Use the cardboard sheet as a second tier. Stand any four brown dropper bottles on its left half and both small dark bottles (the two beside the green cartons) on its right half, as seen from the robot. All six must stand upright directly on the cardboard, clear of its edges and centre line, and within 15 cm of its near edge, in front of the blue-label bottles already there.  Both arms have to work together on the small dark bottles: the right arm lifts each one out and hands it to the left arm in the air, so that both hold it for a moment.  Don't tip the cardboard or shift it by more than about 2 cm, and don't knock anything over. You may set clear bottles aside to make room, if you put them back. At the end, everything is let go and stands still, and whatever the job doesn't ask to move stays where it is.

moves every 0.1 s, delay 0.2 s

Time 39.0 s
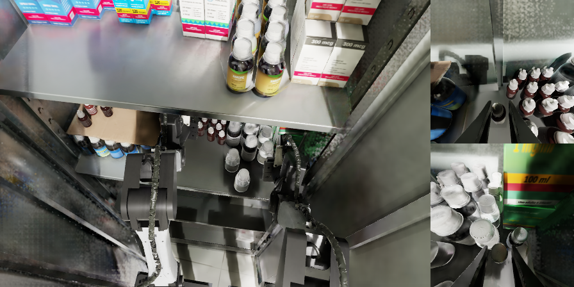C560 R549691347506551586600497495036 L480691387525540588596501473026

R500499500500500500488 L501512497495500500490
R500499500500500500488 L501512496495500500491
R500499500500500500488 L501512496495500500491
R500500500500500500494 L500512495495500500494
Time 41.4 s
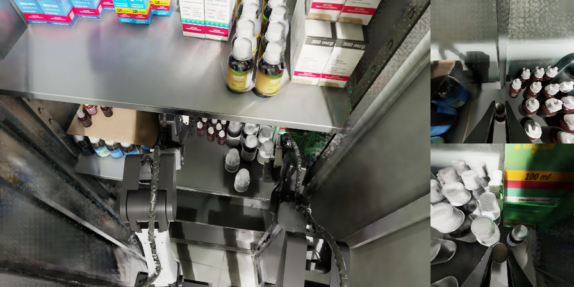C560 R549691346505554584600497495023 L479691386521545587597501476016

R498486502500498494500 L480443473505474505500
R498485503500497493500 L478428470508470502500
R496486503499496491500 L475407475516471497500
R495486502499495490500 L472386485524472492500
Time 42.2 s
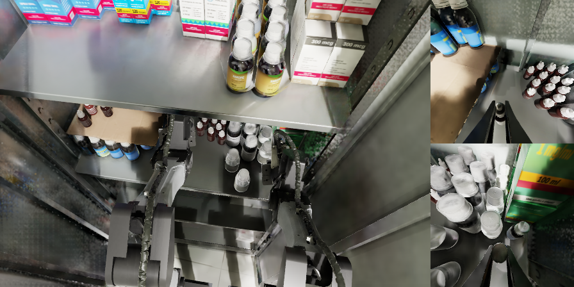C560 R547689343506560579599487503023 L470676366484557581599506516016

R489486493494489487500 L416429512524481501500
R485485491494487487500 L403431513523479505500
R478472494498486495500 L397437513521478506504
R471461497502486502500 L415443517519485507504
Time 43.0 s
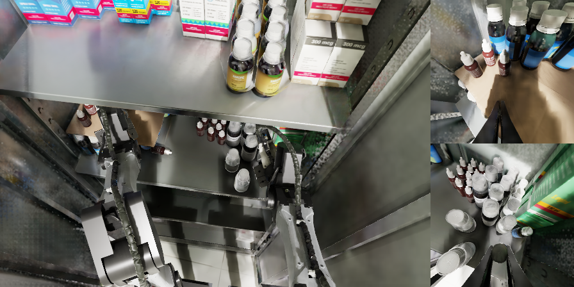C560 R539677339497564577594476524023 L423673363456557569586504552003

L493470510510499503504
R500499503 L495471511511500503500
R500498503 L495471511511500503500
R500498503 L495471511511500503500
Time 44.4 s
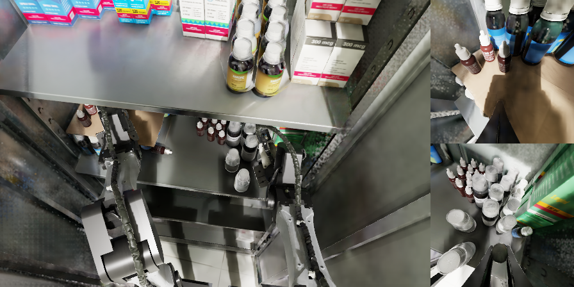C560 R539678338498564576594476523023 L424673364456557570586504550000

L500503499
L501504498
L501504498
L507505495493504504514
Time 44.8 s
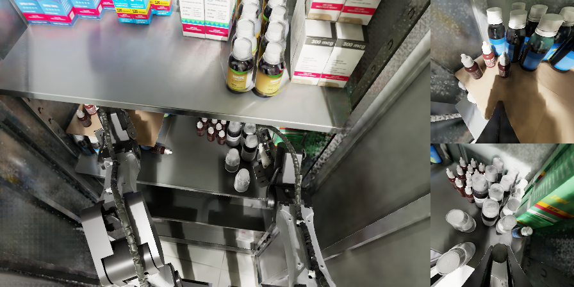C560 R539678338498565576594476523023 L424672364456555571586504551000

L513507492487508509506
L524504490481513514507
L532500489479517518500
L538496489478520520513
L537496487478521521509
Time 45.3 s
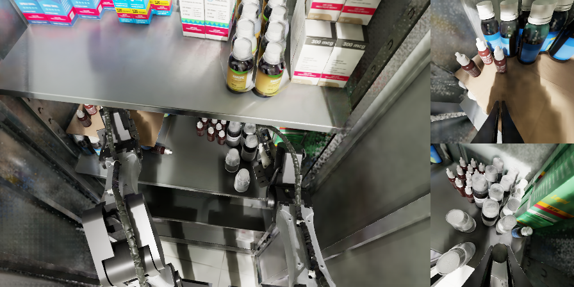C560 R539678338498565576594476523023 L429672363458560568590517540010

L534498486477520522511
L533500485477521522507
L533502485477521522508
L532502484477522522505
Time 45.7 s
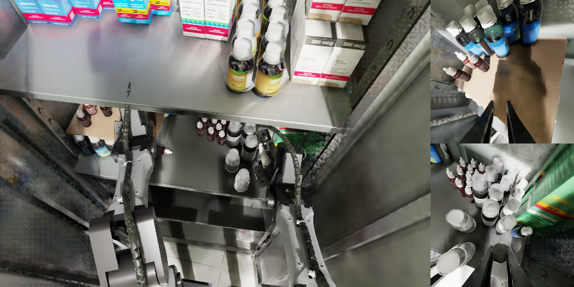C560 R539678338498565576594476523023 L441669362462564567591540514025

L530503485477522522507
L529504485478522522505
L526507485478522522507
L525509485478522522505
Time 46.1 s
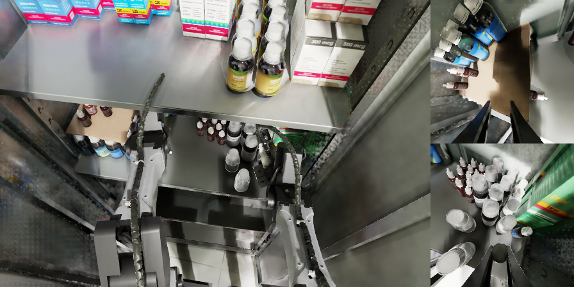C560 R539678338498565576594476523023 L451668360464568564583555488032

L522512485477522522500
L520514487477522522500
L517520487476521522500
L515527487474521522500
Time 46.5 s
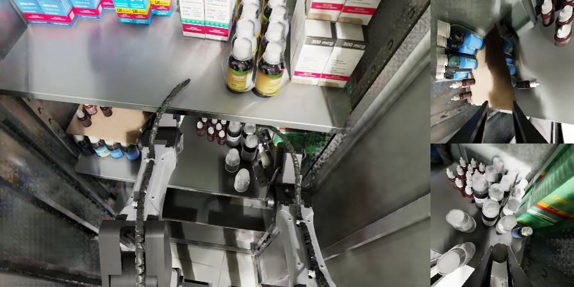C560 R539678338498565576594476523023 L461668358465572560562565457038

L514533487472521522500
L513535487472522522500
L511534487472522522500
L509533487472522521500
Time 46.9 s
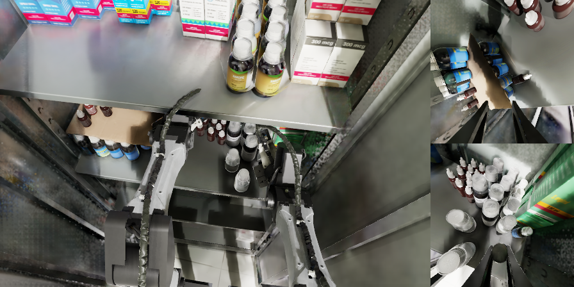C560 R539678338498565576594476523023 L466671357464576554542565436038

L508533488471522520500
L507533487470522520500
L506534487469523519500
L505535486468523518500
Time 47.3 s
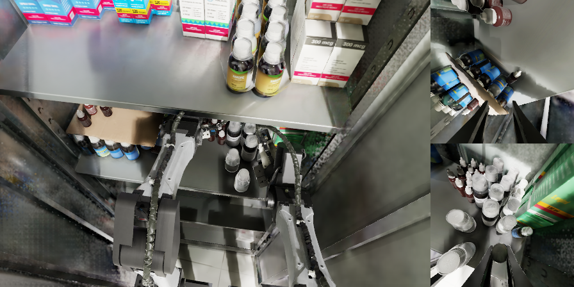C560 R539678338498565576594476523023 L470678357461581544515553417038

L501536485467522517500
L499537484466522515500
L496535489469518513500
L493532493473515510500
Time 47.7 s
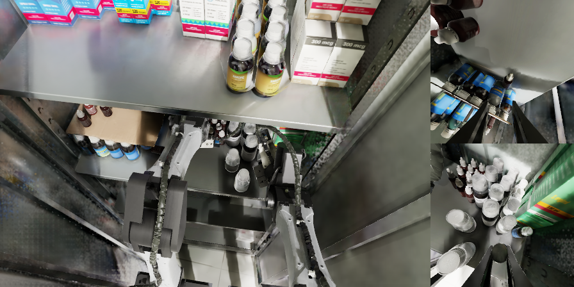C560 R539678338498565576594476523023 L472686357458585531488529405038

L489530494479510507500
L486530491483506505500
L487525488486503504500
L492520488488501503500
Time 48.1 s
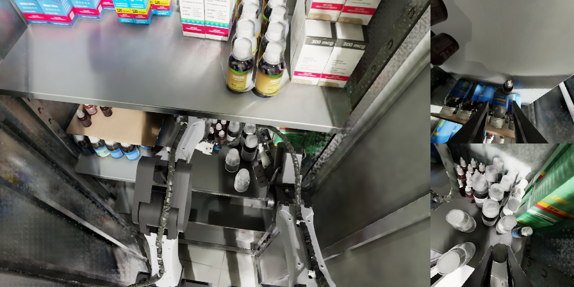C560 R539678338498565576594476523023 L471692359456587524475513404038

L497516489490501502500
L499515488491501502500
L499515487491501502500
L498516486490501502500
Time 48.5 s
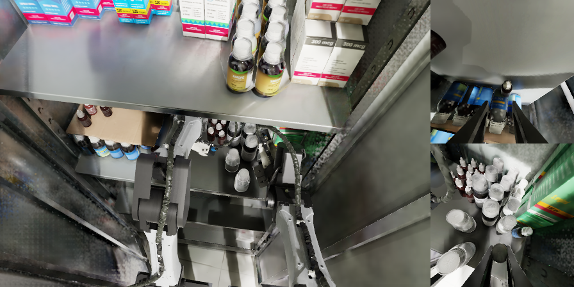C560 R539678338498565576594476523023 L469693360455587522474511404038

L498515487491501502500
L499510490493500501500
L499505494497500501500
L500501497
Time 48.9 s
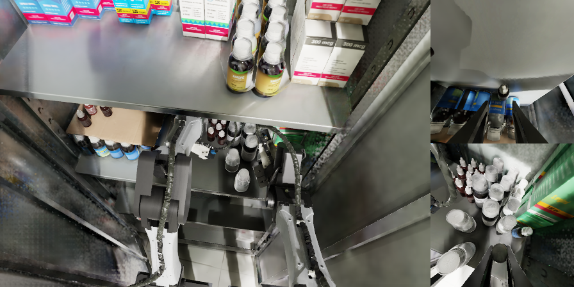C560 R539678338498565576594476523023 L469697358454587517474505404038

hold
hold
L494507505502502501500
L488514511504504501500
L484519511503503501500
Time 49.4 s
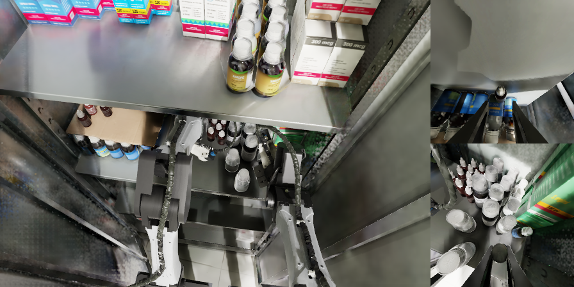C560 R539678338498565576594476523023 L469697357454588516473503404038

L480519511503501501500
L484516509
L489513506501500501500
L494508505
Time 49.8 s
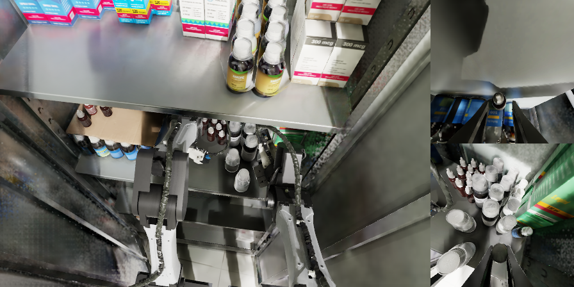C560 R539678338498565576594476523023 L464702358454587517472503404038

L497504505
L497501504
L497501504
L497501503
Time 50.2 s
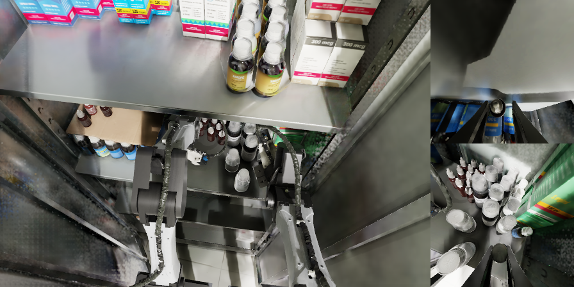C560 R539678338498565576594476523023 L463705358454587516471503404038

L497501503
L497501503
L498501501
hold
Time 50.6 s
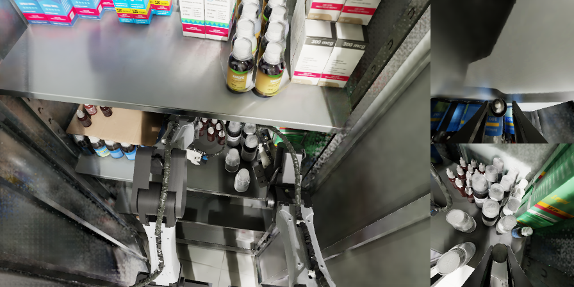C560 R539678338498565576594476523023 L462705359454587517471504404038

hold
hold
hold
L500500499500500500494
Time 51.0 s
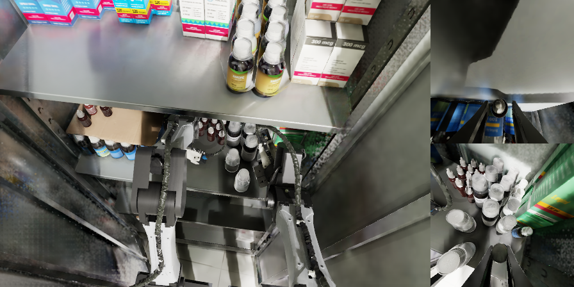C560 R539678338498565576594476523023 L462705359453587518472504404038

L500500499500500500494
L500500500500500500488
L500499501500500500488
L500499501500500500488
L500499501500500500488
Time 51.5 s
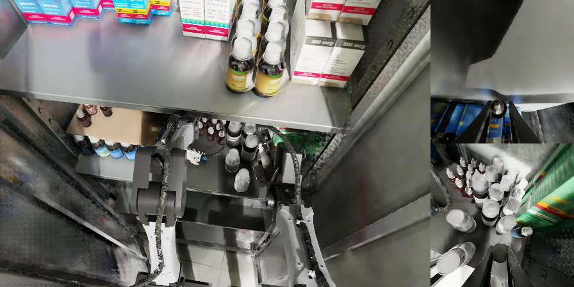C560 R539678338498565576594476523023 L462705359453587517472504404026

L500499501500500500489
L500499501500500500490
L500499501500500500494
L500499501500500500494
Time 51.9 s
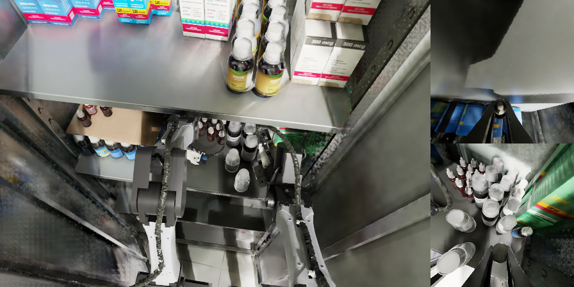C560 R539678338498565576594476523023 L462705359453587517472504404019

L500499501500500500494
L500499501500500500504
hold
hold
hold
